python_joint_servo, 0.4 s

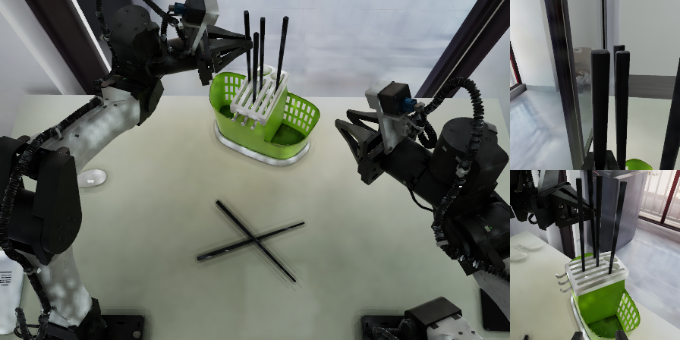R joints 21 53 50 -12 -19 -6, 294 -142 321, 74 62 -25, 65 -76 1, 21. L joints -17 114 84 34 61 -1, 460 16 304, 21 -98 3, -98 -21 -4, 6. Camera -21 2 840, 41 -1 -91, 0 -100 1
right.servo_j([0.361, 0.927, 0.865, -0.211, -0.329, -0.099])
right.gripper.move(0.021)
left.servo_j([-0.295, 1.992, 1.461, 0.593, 1.061, -0.012])
left.gripper.move(0.006)

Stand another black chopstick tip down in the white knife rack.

left.servo_j([-0.299, 1.995, 1.468, 0.501, 1.058, 0.019])
left.gripper.move(0.021)
